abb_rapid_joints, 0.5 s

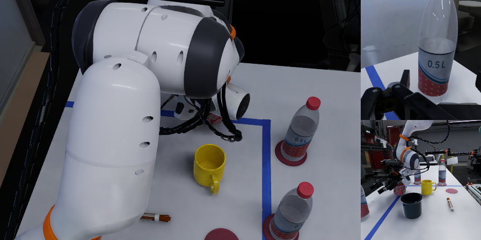R joints -10 40 -5 -114 103 109 27, 658 54 121, 53 81 -25, 84 -55 0, 88. Camera -124 -132 938, 60 6 -80, 10 -99 0
MoveAbsJ [-9.9,39.9,-4.8,-114.0,102.6,109.3,26.5], vmax, fine, tool0;
g_MoveTo 87.6;

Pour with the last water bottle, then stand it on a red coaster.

MoveAbsJ [-9.5,40.4,-5.0,-113.6,103.2,108.9,26.5], vmax, fine, tool0;
